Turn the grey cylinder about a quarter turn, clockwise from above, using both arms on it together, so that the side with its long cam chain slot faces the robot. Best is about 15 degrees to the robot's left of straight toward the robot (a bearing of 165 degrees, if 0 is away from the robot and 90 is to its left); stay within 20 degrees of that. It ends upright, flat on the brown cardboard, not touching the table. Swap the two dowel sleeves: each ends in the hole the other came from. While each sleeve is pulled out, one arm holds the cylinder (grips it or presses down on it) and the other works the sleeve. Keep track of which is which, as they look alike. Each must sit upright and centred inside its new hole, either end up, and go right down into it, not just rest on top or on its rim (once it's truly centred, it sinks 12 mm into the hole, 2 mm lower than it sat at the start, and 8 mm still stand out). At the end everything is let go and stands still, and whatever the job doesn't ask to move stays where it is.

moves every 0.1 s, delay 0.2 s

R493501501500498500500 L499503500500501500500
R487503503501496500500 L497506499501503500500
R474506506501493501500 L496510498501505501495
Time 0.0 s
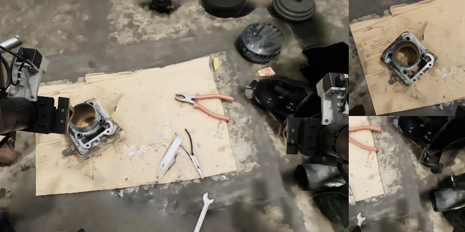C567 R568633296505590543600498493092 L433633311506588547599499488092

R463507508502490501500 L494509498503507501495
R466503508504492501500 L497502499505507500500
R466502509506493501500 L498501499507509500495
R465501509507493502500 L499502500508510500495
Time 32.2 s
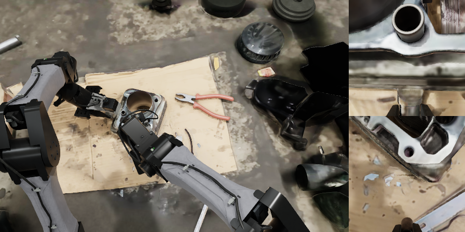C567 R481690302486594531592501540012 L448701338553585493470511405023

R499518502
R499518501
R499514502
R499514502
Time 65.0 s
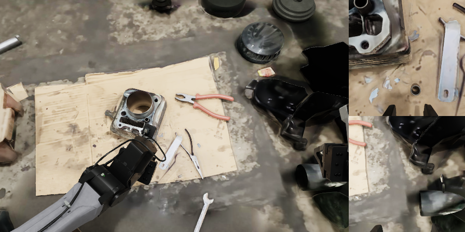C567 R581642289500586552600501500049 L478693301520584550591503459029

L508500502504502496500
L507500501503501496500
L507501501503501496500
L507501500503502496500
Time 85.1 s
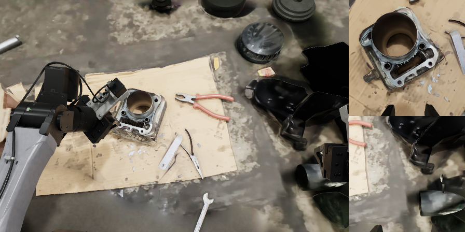C567 R581642289500586552600501500049 L460664318538586534567500426032

L503503499
L503503499
L503502500
L502499502
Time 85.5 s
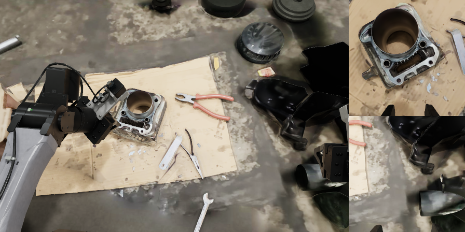C567 R581642289500586552600501500049 L460666317538586533568498427032

L502498504
L501498505
L501498504
L501498503
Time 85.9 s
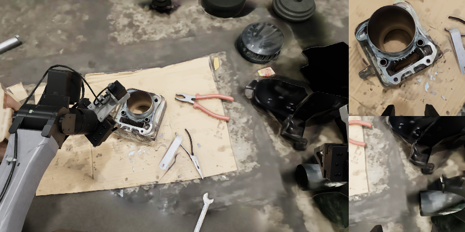C567 R581642289500586552600501500049 L460666317538586533568498426032

L500499502
hold
hold
hold
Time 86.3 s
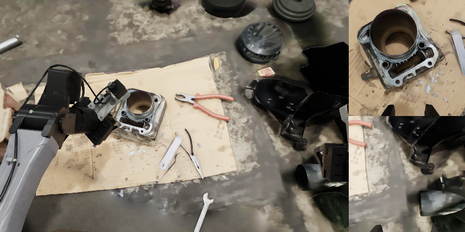C567 R581642289500586552600501500049 L460666318538586534568499426032

hold
hold
hold
hold
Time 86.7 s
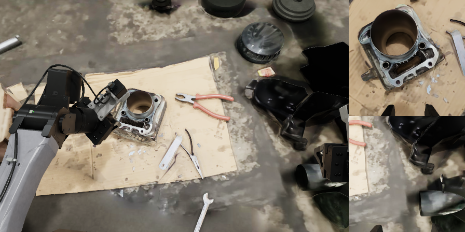C567 R581642289500586552600501500049 L460666318538586534568499426032

hold
hold
hold
hold
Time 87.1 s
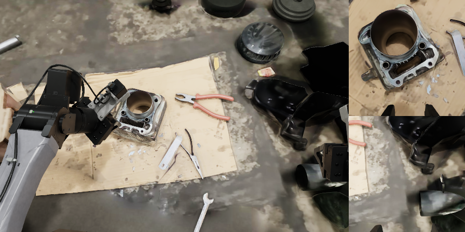C567 R581642289500586552600501500049 L460666318538586534568499426032

hold
hold
hold
hold
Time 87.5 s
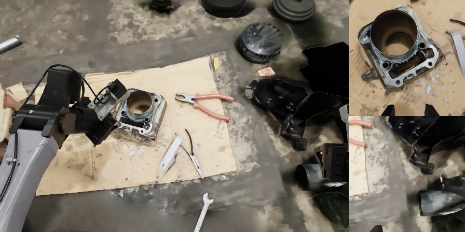C567 R581642289500586552600501500049 L460666318538586534568499426032

done
